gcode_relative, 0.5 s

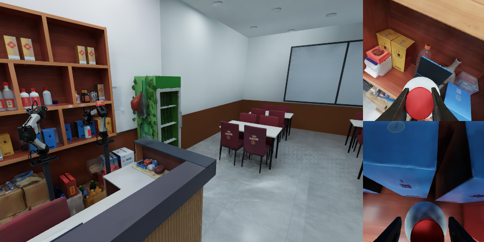R 402 -273 186, 71 6 -70, 9 -100 0, 63. L 229 308 384, 90 33 -29, 41 -88 25, 31. Camera -2008 660 786, 61 -76 -24, -78 -62 0

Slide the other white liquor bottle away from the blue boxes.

T1 G91 G1 X0.0 Y0.0 Z0.0 A0.0 B0.0 C0.0 S61.7
T2 G91 G1 X0.7 Y-0.4 Z-2.9 A0.5 B0.3 C-0.1 S0.0
